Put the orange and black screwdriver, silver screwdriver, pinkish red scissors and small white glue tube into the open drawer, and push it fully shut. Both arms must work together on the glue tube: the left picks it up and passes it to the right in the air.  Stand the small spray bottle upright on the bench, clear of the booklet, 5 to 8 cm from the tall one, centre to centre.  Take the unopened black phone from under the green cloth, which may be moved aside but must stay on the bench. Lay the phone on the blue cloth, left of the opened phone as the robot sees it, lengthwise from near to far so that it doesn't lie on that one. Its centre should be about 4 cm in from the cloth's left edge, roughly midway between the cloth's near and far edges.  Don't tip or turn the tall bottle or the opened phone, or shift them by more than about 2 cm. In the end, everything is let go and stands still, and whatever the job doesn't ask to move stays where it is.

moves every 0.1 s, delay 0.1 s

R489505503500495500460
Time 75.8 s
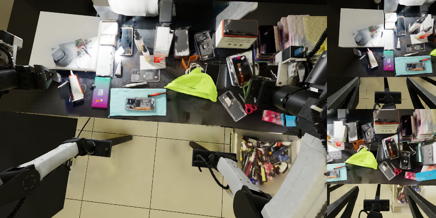C582 R568611282504590544600500493094 L395610293502587550600502493094

R477511505500490500460
R466516508501486500460
R461514510503483500471
R461510510506483499482
R461507511507483500500
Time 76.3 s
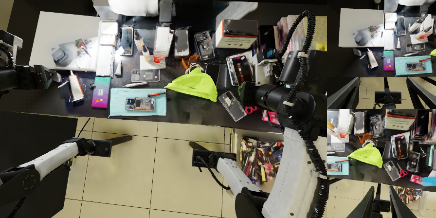C582 R557619284496592539600501507029 L395610293502587550600502493094

R460508511507483500500
R460508513507482500500
R460509513507482501500
R459509513507481501500
R458510513506481502500
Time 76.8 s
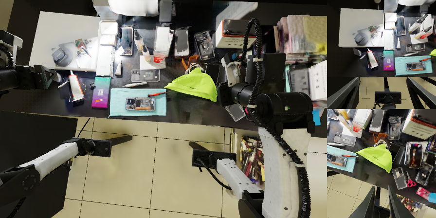C582 R542626287488591539596500529027 L395610293502587550600502493094

R457511513505481502500
R457513514504481502500
R456516515504480502500
R456517514503480502500
R455516514504480502500
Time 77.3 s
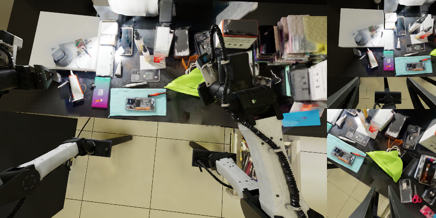C582 R526632290478590537587500550027 L395610293502587550600502493094

R455516513504480502500
R455516512504479503500
R455516512503479503500
R454516512503479503500
R453516512503479503500
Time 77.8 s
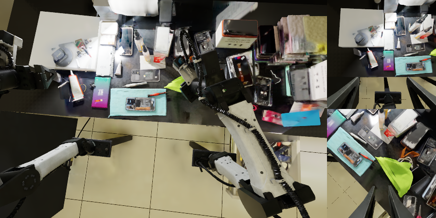C582 R510640293470590532573501568027 L395610293502587550600502493094

R452513512504479503500
R452510513504479504500
R451506514505479505500
R450504515506479506500
R450504514505478506500
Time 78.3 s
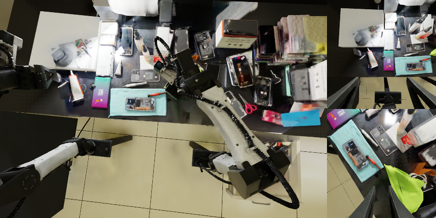C582 R495651295464591522555502583027 L395610293502587550600502493094

R449506514505478505500
R449507513504478505500
R450508511504478505500
R451508510503478505500
R451508509503478505500
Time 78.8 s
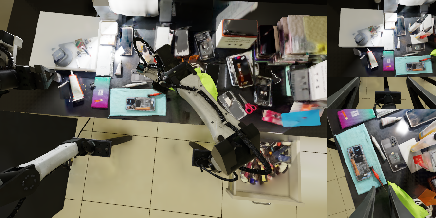C582 R479658300458590514534502594027 L395610293502587550600502493094

R451509508502478505500
R452511505501478504500
R454513502500477503500
R456515498498477502500
R459517495497478501500
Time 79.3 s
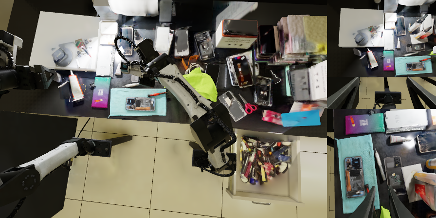C582 R462663306452587507512498599027 L395610293502587550600502493094

R472512491496483501500
R479515488495484500500
R483516488495486500500
R481517490495486500500
R486516487495488500500
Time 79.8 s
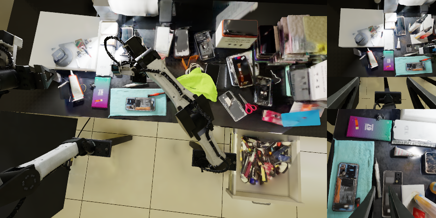C582 R451669309450586500494496600027 L395610293502587550600502493094

R491516484495491499500
R495514484495494500500
R495513486495495500500
R495516487495496500500
R494518488495496500500
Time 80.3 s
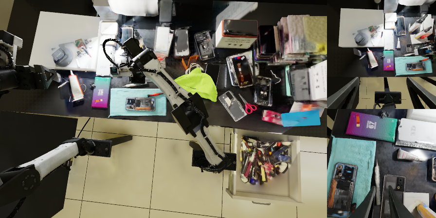C582 R449672309450587497489497599027 L395610293502587550600502493094

R494521488495496500500
R493522489496496500500
R493520489496496501500
R493515490496496501500
R493512490497496501500
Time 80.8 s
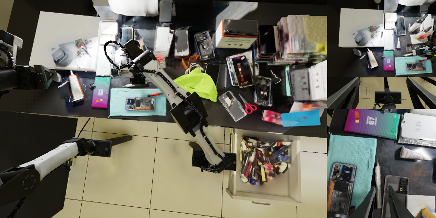C582 R449676308451587496489499599027 L395610293502587550600502493094

R493511490497496501500
R494509491497496501500
R494509490497496501500
R495508491497497501500
R497505494498498501500
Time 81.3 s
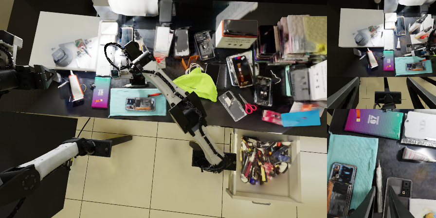C582 R448678307451587493487500599027 L395610293502587550600502493094

R499502497
hold
hold
hold
hold
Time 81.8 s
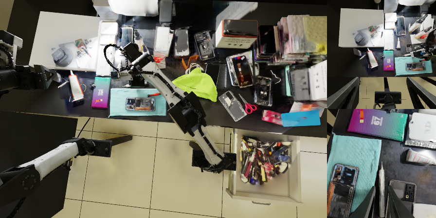C582 R447679305450586491485501599027 L395610293502587550600502493094

hold
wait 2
R499509500
R497519500500500501500
R495527499
R493529500
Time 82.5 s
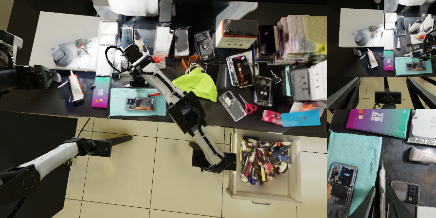C582 R448682305451586491485502599027 L395610293502587550600502493094

R492519501
R493508501
R495505498
R497505497
R498505496
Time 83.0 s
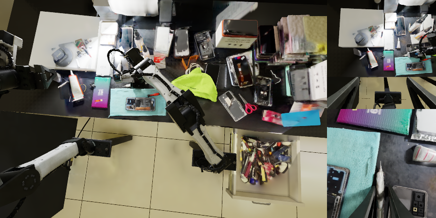C582 R446687306449586492485500599027 L395610293502587550600502493094

R498505496
R499505496
R500505497
R501505498
R502505498
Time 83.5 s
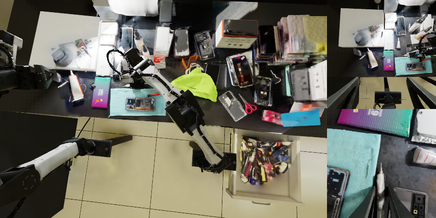C582 R445687305448585492484500599027 L395610293502587550600502493094

R502505498498501499474
R501505498499501499474
R502505499499501499489
R503505500499501499489
R503505500499500499489
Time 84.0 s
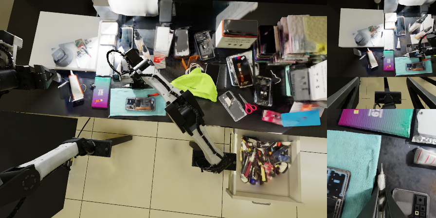C582 R445687305448585491485501599013 L395610293502587550600502493094

R503491500
R503478500
R505464499
R508451498
R515442497
R522435496504500502490
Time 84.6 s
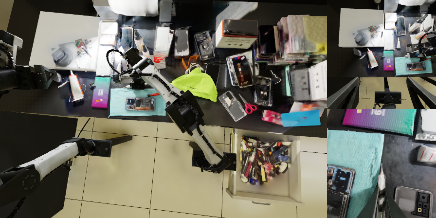C582 R447686303451586488485505599013 L395610293502587550600502493094

R519436500505500504490
R512437504507500505490
R506445510508500506490
R506455509507500505490
R507458509506500505490
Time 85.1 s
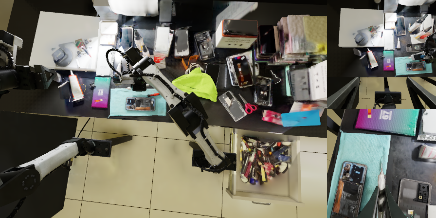C582 R449680300452587486485507599013 L395610293502587550600502493094

R506458509506500505490
R505459509507499505490
R502465507506499504490
R499475504505499504490
R497487502503499502490
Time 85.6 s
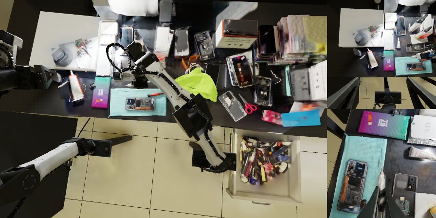C582 R452672302450586490485503599013 L395610293502587550600502493094

R497495501
R497499501
R497499501
R497499501
R498501500
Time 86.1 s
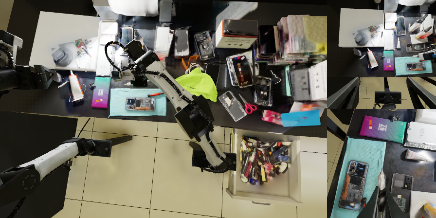C582 R452669302449586491485501599013 L395610293502587550600502493094

R499502500
R499503500
R499503500
R500503500
R500503501
R500503500
R512503497499503500490
R524503494499506500490
R536502489499508500490
R540493495502511502490
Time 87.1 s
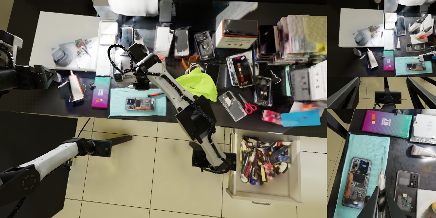C582 R456672298451587488486505599013 L395610293502587550600502493094

R539488501505512504490
R538489502506513504490
R538494500505513503490
R539498499504513502490
R540498499504513502490
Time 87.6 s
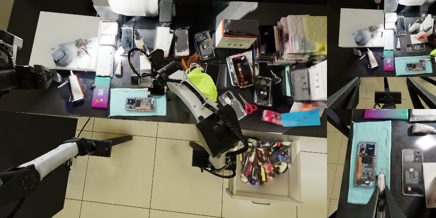C582 R473670294450586495498505600013 L395610293502587550600502493094

R541498498504513502490
R542498497504513502490
R541498497503512501490
R541499496503512501490
R542501495503512501490
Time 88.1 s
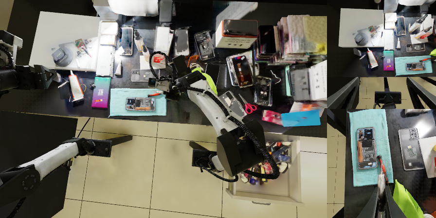C582 R490669291449586503512503599013 L395610293502587550600502493094

R543502492502512501490
R543502493502512500490
R542502493503511500490
R542503491503510500490
R542504490502510500490
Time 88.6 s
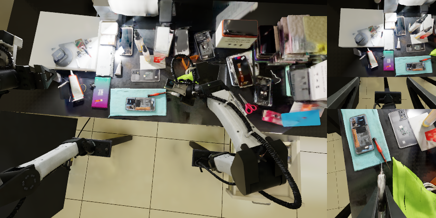C582 R507668287450586512528503596013 L395610293502587550600502493094

R542503490503509500490
R542504488502508500490
R541504485501507501490
R540505483500507501490
R539506480499506501490
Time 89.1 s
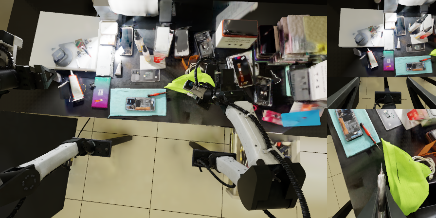C582 R526668286454586523543499590013 L395610293502587550600502493094

R537506477498506502490
R536507476497506502490
R535507475497506503490
R534507475497505503490
R533507474497505503490
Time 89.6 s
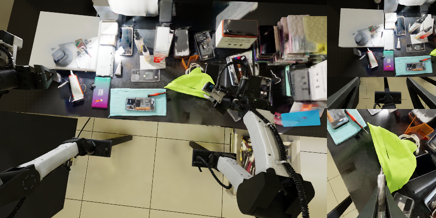C582 R544668283459586531556497583013 L395610293502587550600502493094

R532507474497505504490
R531506474497505504490
R530506475498505504490
R529506476498505505490
R528506477498505505490
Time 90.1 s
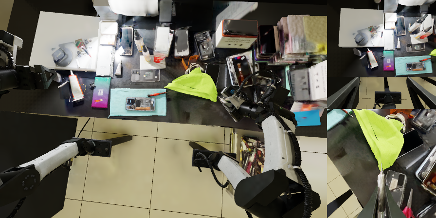C582 R563668278464586536566496575013 L395610293502587550600502493094

R528506477498505505490
R529506479498505505490
R529504479499505505490
R528504478499506505490
R526505476499506506490
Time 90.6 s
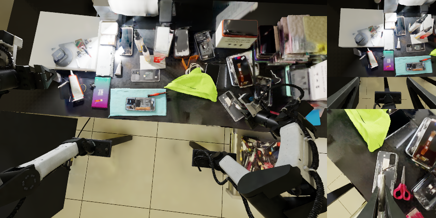C582 R580669271470586540576496565013 L395610293502587550600502493094

R525506475499506506490
R524507474499506507490
R523506473500507506490
R521506471500507506490
R519507470500507507490
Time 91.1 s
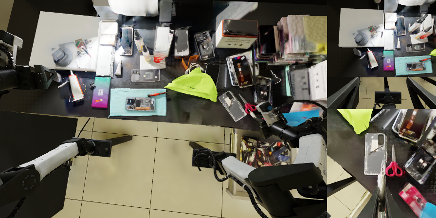C582 R596670261476586544584496554013 L395610293502587550600502493094

R518508469500507507490
R516509468500507507490
R514509467500507507490
R513509467500507507490
R512510466500507507490
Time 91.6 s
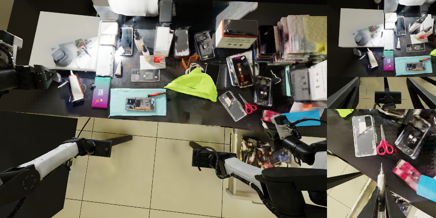C582 R609672249483586548591495542013 L395610293502587550600502493094

R510511465500507507490
R509514465500507507490
R509517465500507507490
R509520467500507507490
R509523468500507507490
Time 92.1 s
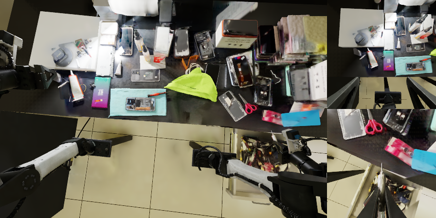C582 R619676235489586550596495529013 L395610293502587550600502493094

R510526469501508506490
R512529470501508505490
R514532471500508504490
R516533473500508503490
R515536475500508502490
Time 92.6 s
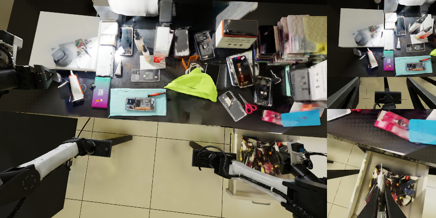C582 R626684222492585552599499517013 L395610293502587550600502493094

R515538475500508502490
R514539476500509502490
R515540476500510502490
R515539476501510503490
R515540476501511503490
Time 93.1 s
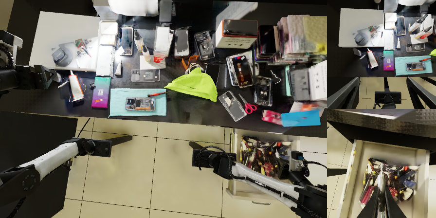C582 R634697213499585552600498506013 L395610293502587550600502493094

R514540476501512503490
R512540478501512504490
R513540478502512504490
R513541478502513504490
R512541479502513504490
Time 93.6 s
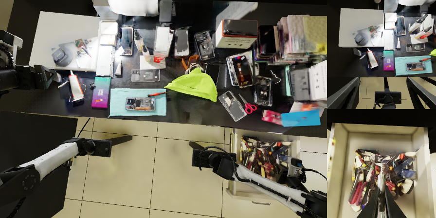C582 R643710202506586551600497494013 L395610293502587550600502493094

R510541480503513504490
R510542482503513504490
R508541484503513504490
R502533491504510505490
R499530495504507504490
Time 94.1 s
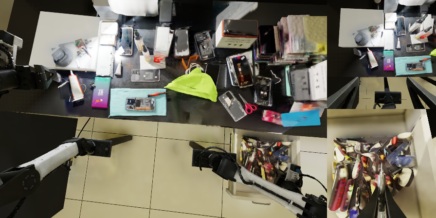C582 R650723193512586549598496481013 L395610293502587550600502493094

R498529497504505504490
R497529498504504504490
R493525501504504505490
R490523502505504505490
R490521503504503505490
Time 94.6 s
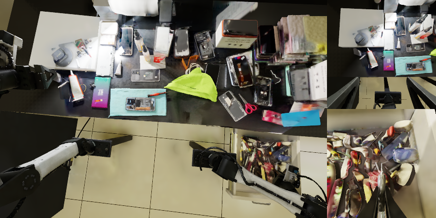C582 R653730190514586549598496479013 L395610293502587550600502493094

R491522502504503504490
R490522503504503505490
R489522503504503505490
R490522503504503504490
R489521503504503504490
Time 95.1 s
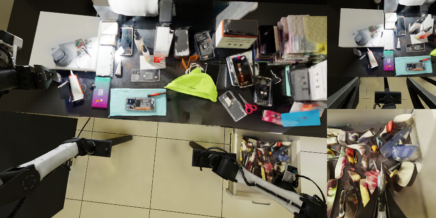C582 R654733189514586549598496479013 L395610293502587550600502493094

R488518504504503504490
R488515505504503504490
R489513505504503504490
R488513505504503505490
R488513506505503505490
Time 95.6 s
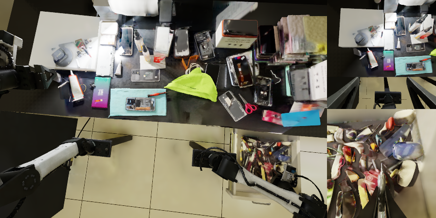C582 R654735189514586549598496478013 L395610293502587550600502493094

R489511505504502504490
R493506504503502503490
R497501503
R499499503
R498499502
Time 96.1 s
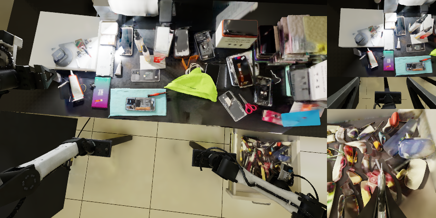C582 R652738189512585551597500476013 L395610293502587550600502493094

R498500502
R498500502
R498500501
R498500501
R498500501
R498500501
R498500501
R498500501
R498500501500499500516
R498500501500499500516
R498500501500499500513
hold
